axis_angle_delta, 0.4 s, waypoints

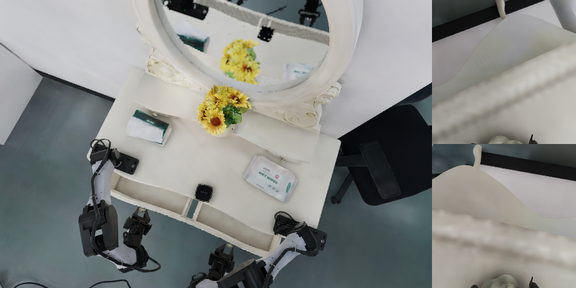R -165 -172 63, 67 -13 -73, -3 98 -20, 31. L -159 233 61, 67 31 -67, 0 91 42, 31. Camera -33 -76 1238, 22 10 -97, 36 -93 -1

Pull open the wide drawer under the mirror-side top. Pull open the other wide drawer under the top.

right position: -8.2 0.1 0.0; rotation: 0.05 0.95 -0.31 12.3; gripper: 2.0
left position: -8.7 -0.2 0.1; rotation: -0.07 0.90 0.42 12.5; gripper: 2.0
